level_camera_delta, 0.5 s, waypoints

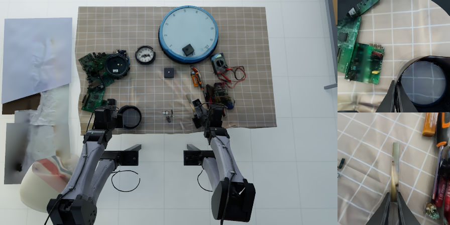R 154 810 86, -25 85 46, 88 1 47, 16. L -279 787 68, -3 91 41, 100 4 -1, 6. Camera 823, 0 99 11, 100 0 0

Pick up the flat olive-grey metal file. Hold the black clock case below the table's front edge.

R496483507503499501484 L511478488500500500494
